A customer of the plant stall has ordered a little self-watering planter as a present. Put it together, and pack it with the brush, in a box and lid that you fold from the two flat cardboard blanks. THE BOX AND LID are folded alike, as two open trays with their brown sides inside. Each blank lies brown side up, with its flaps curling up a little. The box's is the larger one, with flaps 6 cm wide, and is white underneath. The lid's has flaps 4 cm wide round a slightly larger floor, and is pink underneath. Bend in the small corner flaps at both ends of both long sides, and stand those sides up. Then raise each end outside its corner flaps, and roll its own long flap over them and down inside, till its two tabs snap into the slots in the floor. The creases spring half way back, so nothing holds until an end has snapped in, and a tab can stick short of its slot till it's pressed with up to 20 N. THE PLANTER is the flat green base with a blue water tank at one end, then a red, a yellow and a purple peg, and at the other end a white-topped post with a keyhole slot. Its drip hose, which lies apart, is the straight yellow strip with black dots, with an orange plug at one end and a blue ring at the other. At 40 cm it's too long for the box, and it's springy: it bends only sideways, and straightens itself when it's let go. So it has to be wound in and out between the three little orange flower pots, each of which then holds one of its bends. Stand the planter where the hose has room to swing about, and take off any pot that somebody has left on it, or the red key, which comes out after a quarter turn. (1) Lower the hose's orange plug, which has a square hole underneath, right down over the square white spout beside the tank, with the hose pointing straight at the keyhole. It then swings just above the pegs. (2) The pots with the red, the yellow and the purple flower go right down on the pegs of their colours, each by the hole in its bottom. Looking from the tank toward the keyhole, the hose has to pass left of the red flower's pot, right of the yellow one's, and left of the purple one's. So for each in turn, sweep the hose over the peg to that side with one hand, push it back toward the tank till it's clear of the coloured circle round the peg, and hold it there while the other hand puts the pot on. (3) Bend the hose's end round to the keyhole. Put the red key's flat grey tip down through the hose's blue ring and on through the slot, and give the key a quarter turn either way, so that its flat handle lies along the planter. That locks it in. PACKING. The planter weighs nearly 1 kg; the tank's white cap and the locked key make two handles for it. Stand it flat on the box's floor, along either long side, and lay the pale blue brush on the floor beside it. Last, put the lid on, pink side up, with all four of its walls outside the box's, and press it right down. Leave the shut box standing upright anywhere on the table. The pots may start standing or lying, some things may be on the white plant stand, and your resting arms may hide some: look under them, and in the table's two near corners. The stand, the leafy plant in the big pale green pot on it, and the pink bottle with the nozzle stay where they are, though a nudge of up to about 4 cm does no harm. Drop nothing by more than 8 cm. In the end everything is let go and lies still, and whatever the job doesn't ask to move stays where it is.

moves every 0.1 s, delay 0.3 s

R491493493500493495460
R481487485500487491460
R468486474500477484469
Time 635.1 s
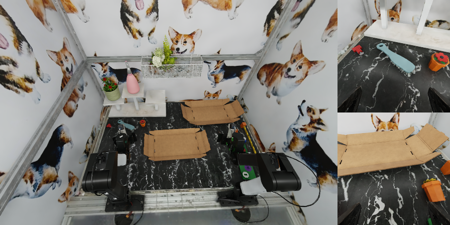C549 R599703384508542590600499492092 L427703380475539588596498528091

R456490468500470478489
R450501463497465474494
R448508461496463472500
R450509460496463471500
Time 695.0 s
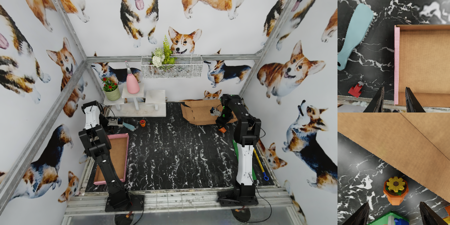C549 R599710402507600493573500568070 L405703383522597505512502401029

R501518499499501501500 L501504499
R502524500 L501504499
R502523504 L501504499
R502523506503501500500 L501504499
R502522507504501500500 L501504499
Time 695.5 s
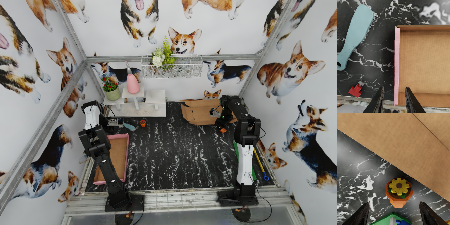C549 R599713400506599490573502568070 L405703383523597505512502401029

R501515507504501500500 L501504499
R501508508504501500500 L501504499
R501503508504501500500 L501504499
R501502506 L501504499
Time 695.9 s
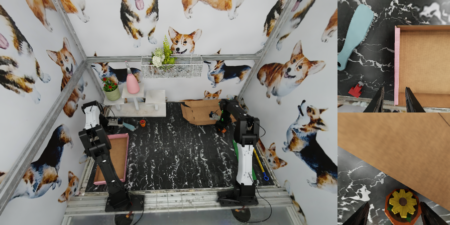C549 R599720399506599489574503568070 L405703383523597505512502401029

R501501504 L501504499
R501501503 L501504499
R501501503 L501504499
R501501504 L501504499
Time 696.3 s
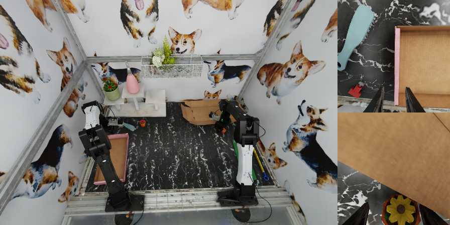C549 R599721400506599491574502568070 L405703383523597505512502401029

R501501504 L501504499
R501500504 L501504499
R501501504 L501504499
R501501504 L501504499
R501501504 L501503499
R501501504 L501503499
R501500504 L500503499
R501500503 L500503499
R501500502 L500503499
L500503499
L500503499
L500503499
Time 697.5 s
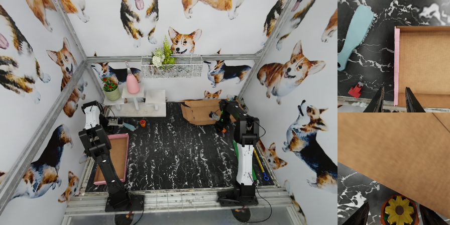C549 R599721400506599491574502568070 L405703383523597505512502401029

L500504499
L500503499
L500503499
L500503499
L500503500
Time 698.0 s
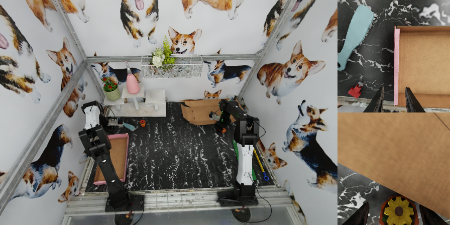C549 R599722401506599492574501567070 L405703383523597505512502401029

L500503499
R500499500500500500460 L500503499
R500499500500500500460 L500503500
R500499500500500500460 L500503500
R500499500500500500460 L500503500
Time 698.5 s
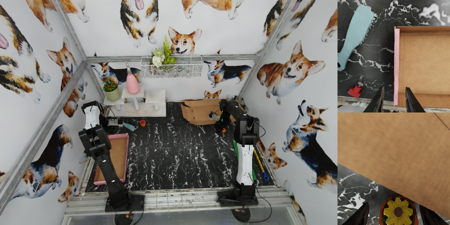C549 R599722401506600492574501567061 L405703383523597505512502401029

R500499500500500500460 L500503500
R500499500500500500460 L500503500
L500503500
L500503500
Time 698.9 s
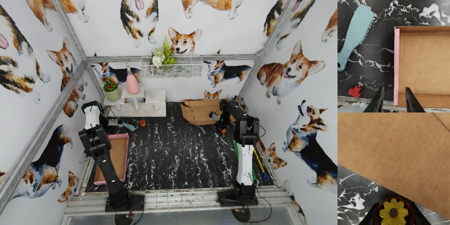C549 R599722401506600492574501567042 L406703383523597505512502401029

R500483500 L500503500
R500467500 L500503500
R490455500502499502490 L500503500
R480450498504498504490 L500503500
R458462492508496509490 L500503500
R438469492513495513490
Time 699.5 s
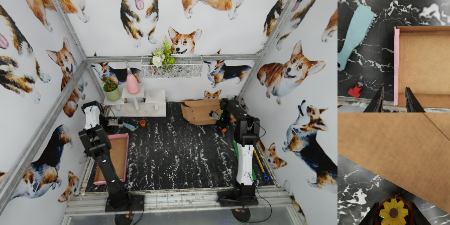C549 R599718402505600493574501567042 L406703383523597504512502401029

R421475495518493516490
R416481504522493518490
R417485510524494520490
R420486513525496520490
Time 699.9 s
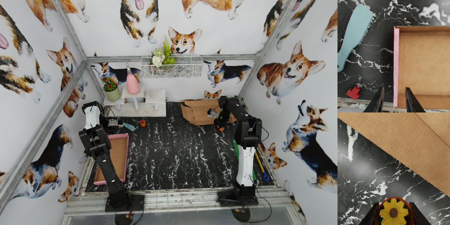C549 R589710398498600496572504570042 L406704383523597504512501401029

R419484514524495522490
R417481516524494523490
R415478516523492525490
R415477514521490526490
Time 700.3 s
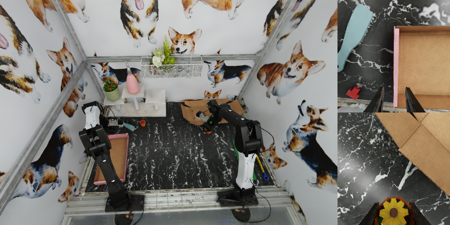C549 R564711393481598509565505576042 L406704383523597504512501401029

R414475513521489527490
R414474512520488527490
R413474510519487528490
R412476509519487528490
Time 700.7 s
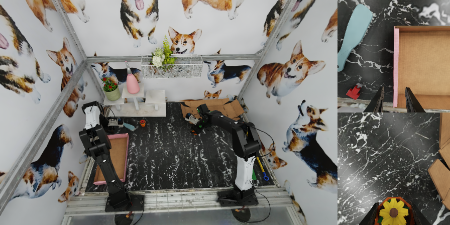C549 R541712392461590520557507582042 L406704383523597504512501401029

R413482507516485527490
R414489503513484526490
R414488502511482526490
R412479505512481527490
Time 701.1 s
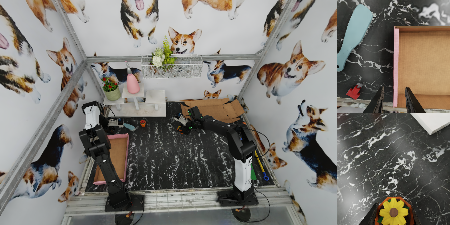C549 R516707392438575525544507589042 L406704383523597504512501401029

R410471505513479529490
R411469502513479529490
R414472498512478528490
R416475494511478527490
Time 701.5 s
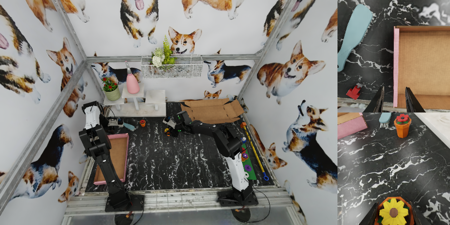C549 R493712391421560516527511596042 L406704383523597504512501401029

R436486494509482522490
R456497493507487516490
R477503494506492511490
R487504499506496508490
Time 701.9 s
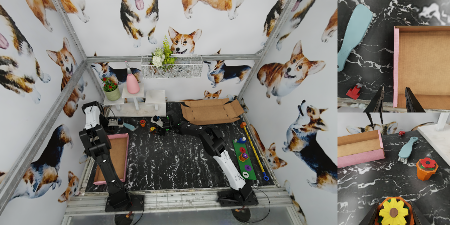C549 R467710391408539502506507600042 L406704383523597504512501401029

R490503500506498507490
R491503501506498507490
R492503500505499506490
R493503500504499504490
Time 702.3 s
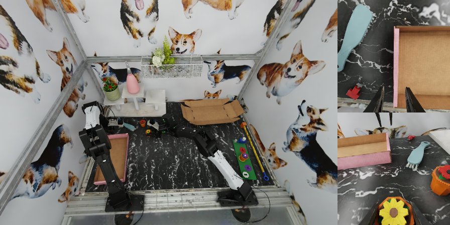C549 R461715389406533496498507600042 L406704383523597504512501401029

R494503500503500503490
R494503499502500502490
R494503499502500502490
R494503499502500502490
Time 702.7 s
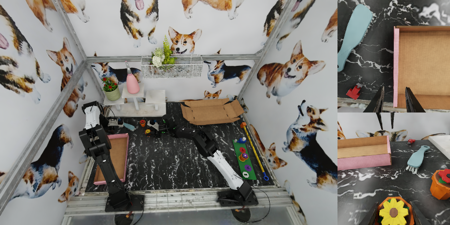C549 R460715389404529496497504600042 L406704383523597504512501401029

R494503499502500502490
R494503499502499502490
R494503499503499502490
R494503499503500502490
R495503499502500502490
R495503499502500502490
R495503499503500502490
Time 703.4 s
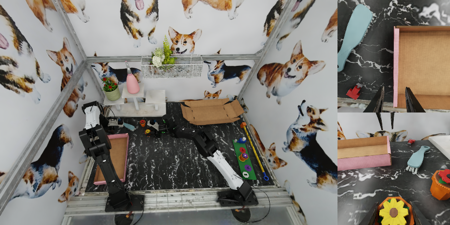C549 R460715389404529495496504600042 L406704383523597504512501401029

R495503499503500502490
R495503499503500502490
R495503500503500502490
R495503499503500502490
R495503499
R496503499
R496503499
R496503499
